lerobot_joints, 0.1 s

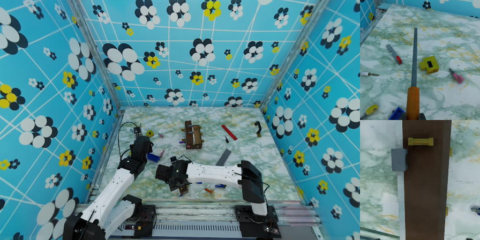R joints 77 116 97 -68 13 56, 130 77 93, 22 1 -98, 34 -94 7, 70. L joints -18 53 36 -17 -28 -17, 312 291 189, 83 23 -51, 26 -97 -1, 12. Camera -118 69 883, 64 1 -77, 1 -100 -1
{"right_j1.pos": 77.1, "right_j2.pos": 116.2, "right_j3.pos": 97.2, "right_j4.pos": -68.0, "right_j5.pos": 12.9, "right_j6.pos": 55.5, "right_grip.pos": 76, "left_j1.pos": -17.9, "left_j2.pos": 53.4, "left_j3.pos": 35.9, "left_j4.pos": -17.0, "left_j5.pos": -27.7, "left_j6.pos": -17.4, "left_grip.pos": 13}

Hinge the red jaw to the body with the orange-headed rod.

{"right_j1.pos": 77.7, "right_j2.pos": 115.6, "right_j3.pos": 97.3, "right_j4.pos": -67.6, "right_j5.pos": 15.5, "right_j6.pos": 55.9, "right_grip.pos": 78, "left_j1.pos": -17.2, "left_j2.pos": 52.9, "left_j3.pos": 34.7, "left_j4.pos": -15.6, "left_j5.pos": -26.4, "left_j6.pos": -17.6, "left_grip.pos": 0}
